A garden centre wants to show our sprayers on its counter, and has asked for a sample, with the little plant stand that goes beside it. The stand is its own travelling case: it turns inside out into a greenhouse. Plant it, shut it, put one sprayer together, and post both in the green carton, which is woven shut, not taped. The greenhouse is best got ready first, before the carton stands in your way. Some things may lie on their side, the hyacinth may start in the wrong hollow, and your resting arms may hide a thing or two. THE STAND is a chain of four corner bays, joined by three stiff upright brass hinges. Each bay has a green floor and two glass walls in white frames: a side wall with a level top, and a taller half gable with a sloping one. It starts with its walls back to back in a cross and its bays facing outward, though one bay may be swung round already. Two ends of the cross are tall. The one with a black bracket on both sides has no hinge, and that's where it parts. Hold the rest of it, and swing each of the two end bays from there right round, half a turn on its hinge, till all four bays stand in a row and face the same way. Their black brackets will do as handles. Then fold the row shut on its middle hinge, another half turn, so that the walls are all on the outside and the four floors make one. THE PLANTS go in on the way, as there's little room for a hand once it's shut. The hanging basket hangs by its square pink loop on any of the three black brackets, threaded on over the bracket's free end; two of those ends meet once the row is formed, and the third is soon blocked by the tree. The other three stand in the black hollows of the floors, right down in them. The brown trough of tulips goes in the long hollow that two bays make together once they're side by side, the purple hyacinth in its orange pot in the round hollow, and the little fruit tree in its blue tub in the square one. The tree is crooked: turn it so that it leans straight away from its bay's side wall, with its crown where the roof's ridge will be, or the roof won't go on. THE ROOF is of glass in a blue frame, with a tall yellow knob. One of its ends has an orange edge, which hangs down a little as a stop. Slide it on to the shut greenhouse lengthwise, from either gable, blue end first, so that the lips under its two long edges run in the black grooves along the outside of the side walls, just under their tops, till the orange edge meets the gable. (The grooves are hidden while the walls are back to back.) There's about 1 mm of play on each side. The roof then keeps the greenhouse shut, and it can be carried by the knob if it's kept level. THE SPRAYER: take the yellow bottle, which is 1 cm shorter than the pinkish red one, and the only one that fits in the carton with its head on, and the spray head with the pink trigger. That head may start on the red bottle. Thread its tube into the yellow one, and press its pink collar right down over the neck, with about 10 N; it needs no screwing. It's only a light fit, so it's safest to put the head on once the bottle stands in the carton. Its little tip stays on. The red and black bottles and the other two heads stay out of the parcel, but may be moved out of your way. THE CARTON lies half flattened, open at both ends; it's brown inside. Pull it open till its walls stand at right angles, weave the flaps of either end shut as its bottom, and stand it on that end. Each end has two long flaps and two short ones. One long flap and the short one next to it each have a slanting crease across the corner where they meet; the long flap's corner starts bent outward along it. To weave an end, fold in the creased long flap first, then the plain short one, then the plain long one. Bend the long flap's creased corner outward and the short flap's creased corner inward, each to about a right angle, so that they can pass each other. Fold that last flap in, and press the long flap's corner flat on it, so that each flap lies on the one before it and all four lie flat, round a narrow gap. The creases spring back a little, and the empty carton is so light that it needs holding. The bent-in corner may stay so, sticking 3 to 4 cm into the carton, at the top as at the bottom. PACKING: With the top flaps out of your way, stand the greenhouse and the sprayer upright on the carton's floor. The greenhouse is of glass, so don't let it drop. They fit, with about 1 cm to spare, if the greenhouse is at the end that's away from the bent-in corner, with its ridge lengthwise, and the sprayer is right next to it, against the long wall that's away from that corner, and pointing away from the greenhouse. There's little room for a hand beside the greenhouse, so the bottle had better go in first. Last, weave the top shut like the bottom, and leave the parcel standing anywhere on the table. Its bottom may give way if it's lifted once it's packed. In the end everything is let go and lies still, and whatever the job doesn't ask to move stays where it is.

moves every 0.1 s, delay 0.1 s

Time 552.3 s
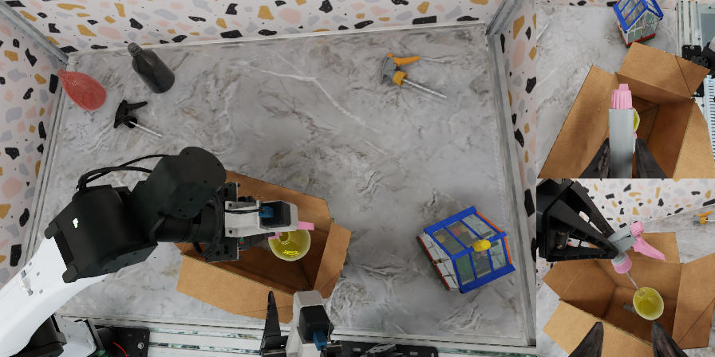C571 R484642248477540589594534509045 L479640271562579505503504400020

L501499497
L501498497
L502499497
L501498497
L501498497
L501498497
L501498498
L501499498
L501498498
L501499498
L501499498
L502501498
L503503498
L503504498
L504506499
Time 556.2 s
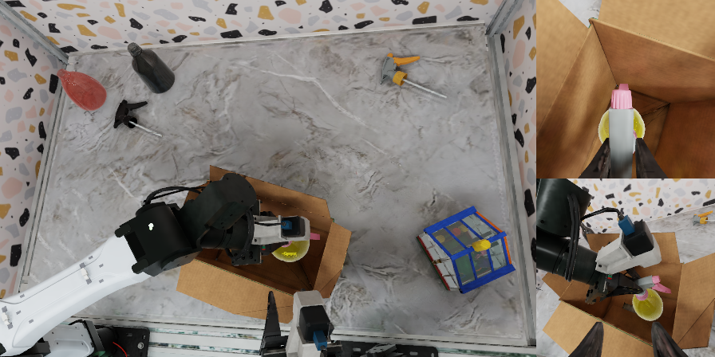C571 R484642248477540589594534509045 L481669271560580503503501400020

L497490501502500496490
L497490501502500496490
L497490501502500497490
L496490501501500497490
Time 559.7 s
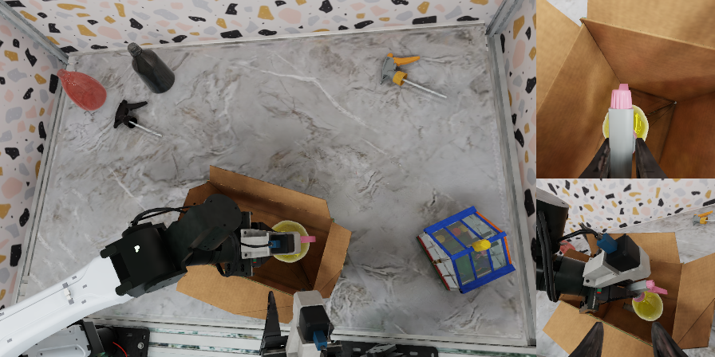C571 R484642248477540589594534509045 L478668269564576514503516401020

L503500501509499500490
L503500503506499500490
L502502502505499500490
L502504501503500501490
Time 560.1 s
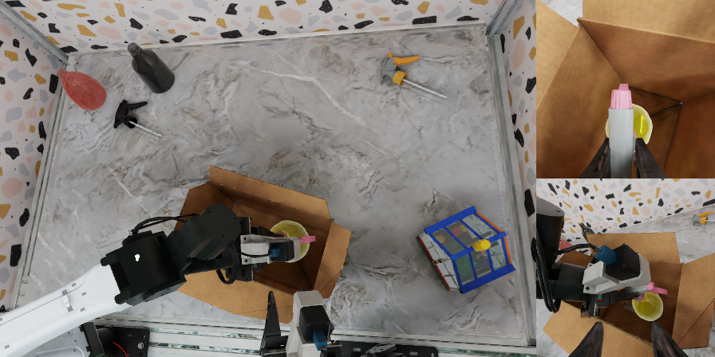C571 R484642248477540589594534509045 L478669269564575518503521402020

L501506500503500501490
L499508500500500502490
L498510500498500503490
L497509501495499503490
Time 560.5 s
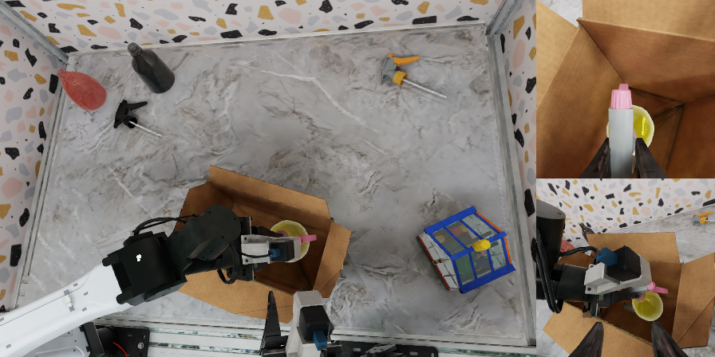C571 R484642248477540589594534509045 L478669269565574518503521402020

L498509501493500503490
L498509503491500503490
L498509504489499503490
L500510504489499503490
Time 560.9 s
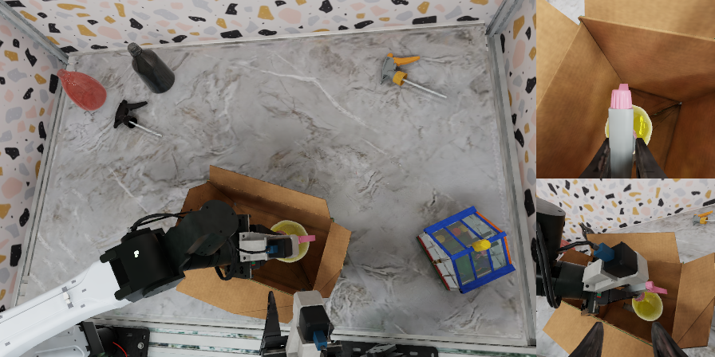C571 R484642248477540589594534509045 L478669269565574515503517402020

L501511503488499503490
L501511502488499503490
L501511502487499503490
L498519499488499506490
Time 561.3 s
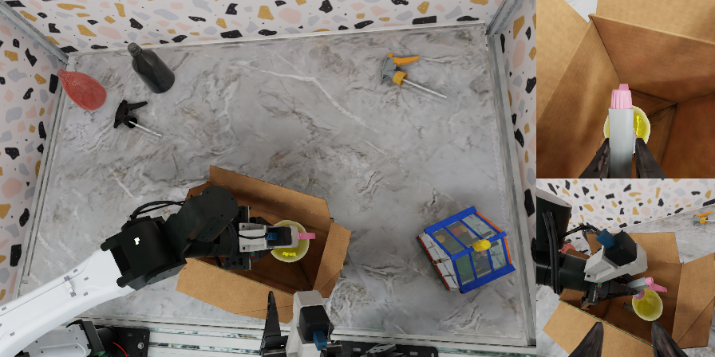C571 R484642248477540589594534509045 L478669271566575508503508400020

L495526497489499508490
L491532493490499511490
L487537491489498514490
L484541491489498516490
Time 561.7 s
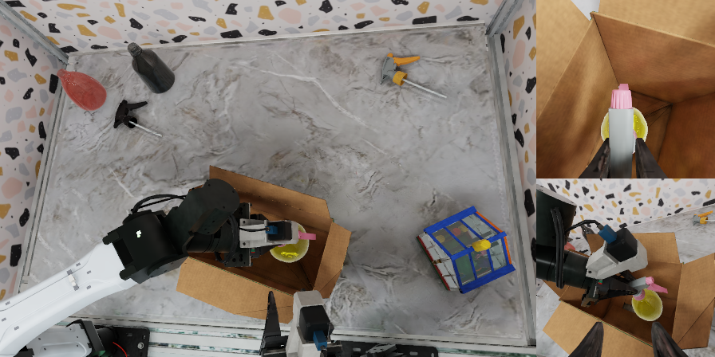C571 R484642248477540589594534509045 L478669271566575505502505400020

L484541490489498516490
L482543490488498517490
L480545489488498518490
L479547488487497519490
L477550487487497520490
L477550487487497520490
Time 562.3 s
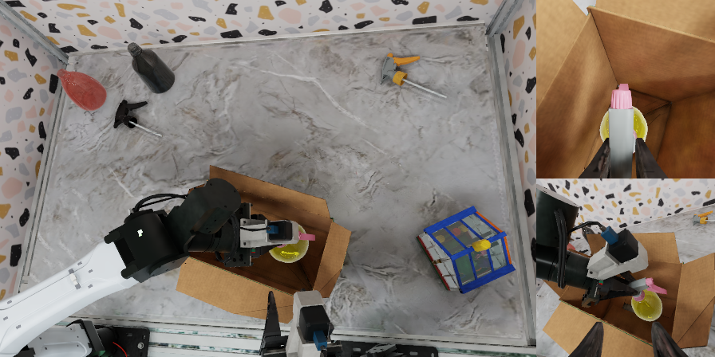C571 R484642248477540589594534509045 L478670271565576504502504400020

L475552486487497521490
L474553486487497521490
L474552486487497521490
L474552486487497521490
L474552486487497521490
L474553486487497521490
L474552486487497521490
L474552486487497521490
L474553486487497521490
L474552486487497521490
L474553486487497521490
L474553486487497521490
L474553486487497521490
L474553486487497521490
L475554486487497521490
L476556486487497521490
L476558486487497521490
L477559487487497521490
L477561487487497521490
L478562487487497521490
L477562486487497521490
L477562486487498522490
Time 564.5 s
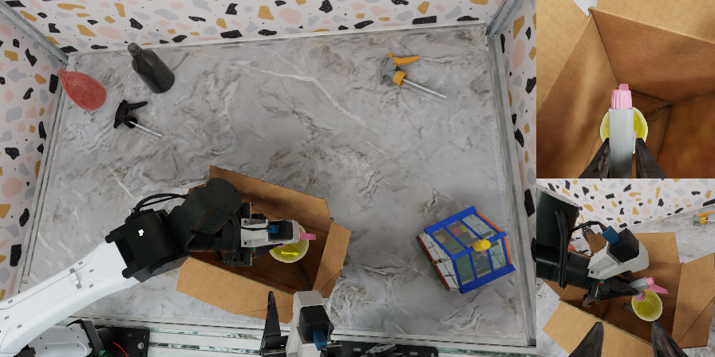C571 R484642248477540589594534509045 L478670271565576504502504400020

L476562486487498522490
L476562486487498522490
L476562486487498522490
L476562486487498522490
L476562486487498522490
L476562485486498522490
L476562485486498522490
L476562485487498522490
L476562485487498522490
L476562485487498522490
L476562486487498522490
L476562486487498522490
L476562486487498522490
L476562485487498522490
L484540490491499515490
L492519496495500508490
L497508498497500504490
L501498500499500501490
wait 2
L501500499499500501517
L501500499499500501517
L501500500499500501515
